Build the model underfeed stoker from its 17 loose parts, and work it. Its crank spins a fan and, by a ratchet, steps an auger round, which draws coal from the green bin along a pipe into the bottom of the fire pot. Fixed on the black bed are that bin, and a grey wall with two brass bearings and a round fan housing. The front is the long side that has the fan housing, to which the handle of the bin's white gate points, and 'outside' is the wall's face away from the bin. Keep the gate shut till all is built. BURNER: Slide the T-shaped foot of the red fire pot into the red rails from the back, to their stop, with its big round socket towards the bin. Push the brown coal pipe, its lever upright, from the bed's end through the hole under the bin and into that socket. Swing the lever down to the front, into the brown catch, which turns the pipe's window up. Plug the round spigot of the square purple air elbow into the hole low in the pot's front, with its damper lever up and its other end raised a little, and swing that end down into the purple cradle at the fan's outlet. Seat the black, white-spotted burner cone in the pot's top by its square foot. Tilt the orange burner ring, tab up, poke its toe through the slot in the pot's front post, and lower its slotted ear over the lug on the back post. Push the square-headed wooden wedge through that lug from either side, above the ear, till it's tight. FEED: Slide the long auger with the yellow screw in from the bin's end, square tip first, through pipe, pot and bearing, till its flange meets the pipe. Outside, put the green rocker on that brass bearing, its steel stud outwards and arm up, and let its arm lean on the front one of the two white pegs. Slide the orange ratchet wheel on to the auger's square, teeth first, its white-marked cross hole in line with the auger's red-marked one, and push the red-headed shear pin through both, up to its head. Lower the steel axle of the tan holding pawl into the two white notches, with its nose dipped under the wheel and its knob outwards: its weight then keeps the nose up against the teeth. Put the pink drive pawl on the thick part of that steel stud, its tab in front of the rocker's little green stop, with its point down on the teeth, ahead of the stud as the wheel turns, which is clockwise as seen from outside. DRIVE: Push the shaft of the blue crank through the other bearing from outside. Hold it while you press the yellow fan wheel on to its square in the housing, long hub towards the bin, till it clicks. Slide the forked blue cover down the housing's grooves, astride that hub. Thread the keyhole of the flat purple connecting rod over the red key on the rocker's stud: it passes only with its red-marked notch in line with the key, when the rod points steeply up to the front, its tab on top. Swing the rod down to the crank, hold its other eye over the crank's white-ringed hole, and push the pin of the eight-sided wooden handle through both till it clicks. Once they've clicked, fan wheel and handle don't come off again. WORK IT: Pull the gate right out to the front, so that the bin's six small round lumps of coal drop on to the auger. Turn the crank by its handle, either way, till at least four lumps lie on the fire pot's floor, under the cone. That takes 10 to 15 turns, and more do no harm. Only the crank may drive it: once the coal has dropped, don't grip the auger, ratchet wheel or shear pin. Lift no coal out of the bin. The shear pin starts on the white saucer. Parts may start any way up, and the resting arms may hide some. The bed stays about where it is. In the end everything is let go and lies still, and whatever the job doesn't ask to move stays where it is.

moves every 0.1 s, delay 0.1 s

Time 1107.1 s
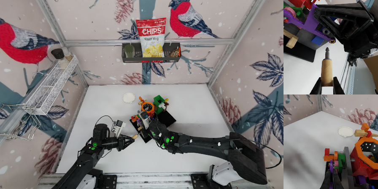C550 R496662339447539575580496559005 L488669310591535523542428444017

R497489503504499505495
R498490503504499505495
R498491502504499504495
R499492501504499503495
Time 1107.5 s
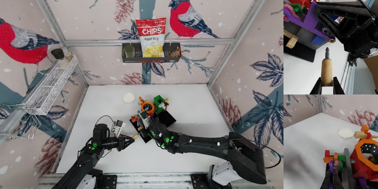C550 R495661340446538575580496559005 L488669310591535523542428444017

R499492501503499503495
R499493501503499503495
R499493501503499503495
R499493501503499503495
R499493501503499503495
R499493501503499503495
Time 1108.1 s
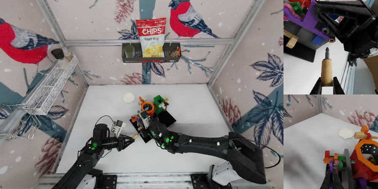C550 R495661340446537576580496559005 L488669310591535523542428444017

R500493500503499503495
R500494500502499502495
R500495500
R500495500
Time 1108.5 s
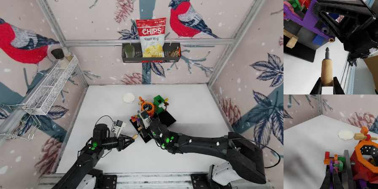C550 R495661340445535576580496560005 L488669310591535523542428444017

R500495500
R500495500
R500495500
R500495500
R500495500
R500495500
R500496500
R500496500
R500496501501502501495
R500497501500503501495
R499498503500505501495
R499498504500507501495
R497497507500507501495
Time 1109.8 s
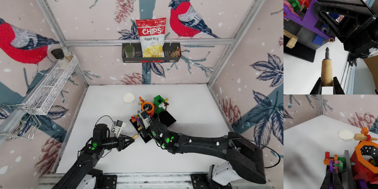C550 R495661340445535576580497560005 L488669310591535523542428444017

R496496510500506501495
R494496512500505501495
R493496511500504500495
R494498509500503500495
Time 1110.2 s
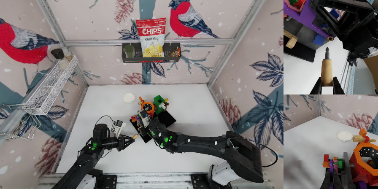C550 R494660342447534578582497557005 L488669310591535523542428444017

R494499509
R494500509
R494500508
R494500507
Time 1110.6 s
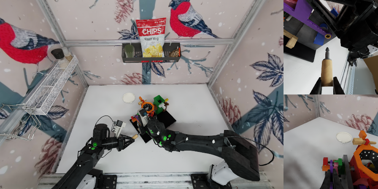C550 R493659344448534579583497556005 L488669310591535523542428444017

R494501507
R495501506
R495501505
R496501503
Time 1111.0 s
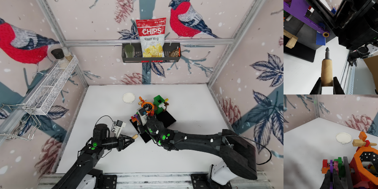C550 R493659345448533579583497556005 L488669310591535523542428444017

R496501503
R496501503
R496501503
R496501503
R497501502
hold
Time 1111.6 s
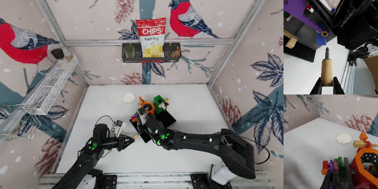C550 R492659345449533579583497555005 L488669310591535523542428444017

hold
hold
hold
hold
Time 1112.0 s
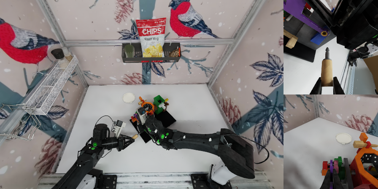C550 R492659346449534579583497555005 L488669310591535523542428444017

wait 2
L499498503501501500490
L499495506501502500490
L499495511502504500490
L499492514502506499490
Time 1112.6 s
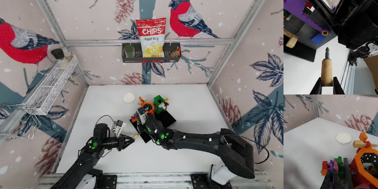C550 R492659346449534579584497555005 L488670310591536522542428444017

L502492514504507499490
L505492510505507498490
L507492506505506498490
L507493506504503498490
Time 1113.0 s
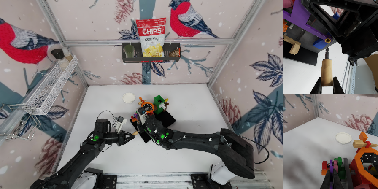C550 R492659346449534579584497555005 L488669315591536519540429442017

L506493508502501499490
L505494508
L504495507
L502496505
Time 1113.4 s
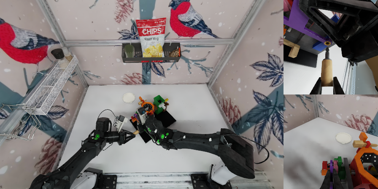C550 R492659346449534579584497555005 L489669316592536518539429441017

L501498502
L500500500
L500500499500500500490
hold
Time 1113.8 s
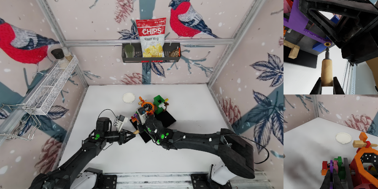C550 R492659346449534579584497555005 L489669316592535518539429441017

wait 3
L501500500
L502500500
L503500501
L503500502
L502500503
L501500504
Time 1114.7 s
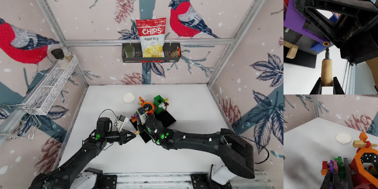C550 R492659346449534579584497555005 L490669316592535517538429441017

L500500504
L500500504
L500501503
L500501503
L500501504
L500501503
L500501503
L500501503
L500501503
L500501503
L500501503
L500500502
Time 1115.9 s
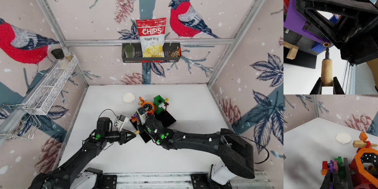C550 R492659346449534579584497555005 L490669316592535518539429441017

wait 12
L501499501
L502499502
L502499502
L502500502
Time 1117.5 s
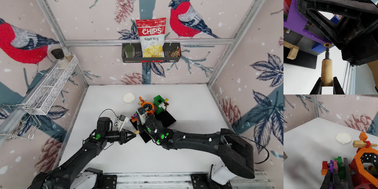C550 R492659346449534579584497555005 L490669316592536518539429441017

L501500502
hold
hold
hold
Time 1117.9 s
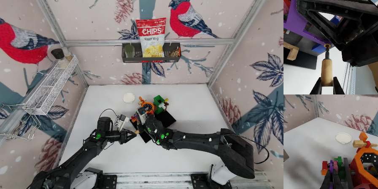C550 R492659346449534579584497555005 L490669317592536518539429441017

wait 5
L501500500
L502500501
L503500501
L504500503
L504499504
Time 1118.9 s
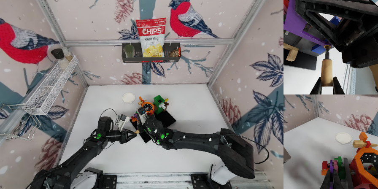C550 R492659346449534579584497555005 L491669317592536518539429441017

L504499504
L504499504
L504500503
L505500503
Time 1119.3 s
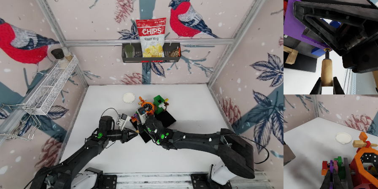C550 R492660346449534579584497555005 L492669318592536518539429441017

L505500503
L506500504
L507500505
L507500505
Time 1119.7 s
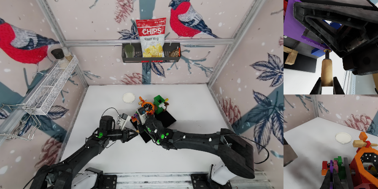C550 R492660346450534579584497554005 L493669319592535518539428442017

L507500505
L505500504
L504499504
L504499503503500501490
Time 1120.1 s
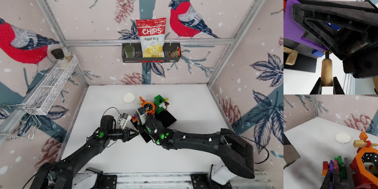C550 R492660346450534580584497554005 L494669319592535517538428442017

L504499503503500501490
L504499503503500501490
L504499503
L504499503
L504499503
L503499503
L503499503
L503499503
L503499503
L504499503
L503499503
L502500502
L500500500501500500490
L499500499
R501499500 L498500498
L498500497
R502499499 L499500496
R503499497500499501495 L500500495
R504500497 L500500494502499501490
R504500496 L501500493
R505500496500498499495 L501500493
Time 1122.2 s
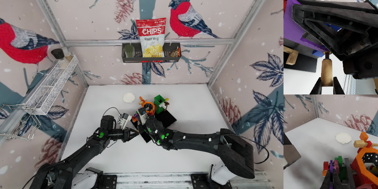C550 R492660346449533579584498555005 L494669319591537519541429442017

R505500496 L501499493
R505500496 L501499493
R505499496 L501499493
R505499496 L501499494
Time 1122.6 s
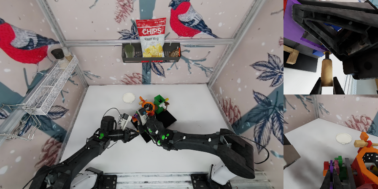C550 R492660345449532579584498555005 L494669319591537520542429443017

R505499497 L501499494
R505499497 L501499494
R505499497 L501499494
R505500497 L501499494
R504499497 L500499494
R504499498 L500499496
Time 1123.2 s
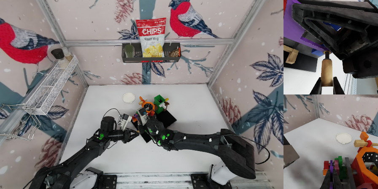C550 R492660345448533579583498555005 L494669318591537520542430442017

R503500498 L500499497
R503500498 L501499497
R503500498 L501499497
R503500498 L501499497
R503500498 L501499497
R503500499 L500499497
R503500499 L500500497
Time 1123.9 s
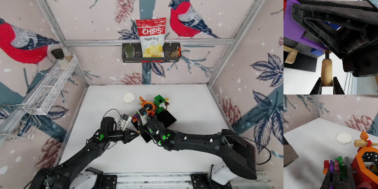C550 R493660345448533579583497556005 L495669318591537520541430441017

R502501500
hold
hold
hold
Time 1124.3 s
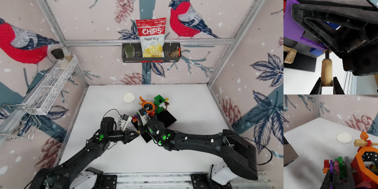C550 R493660344448534578582497557005 L495669317591536519540430441017

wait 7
R502500501 L501500499
R502500500
R503500500 L502500500
R503500500 L503500501
R502501501 L504500502
L505500504
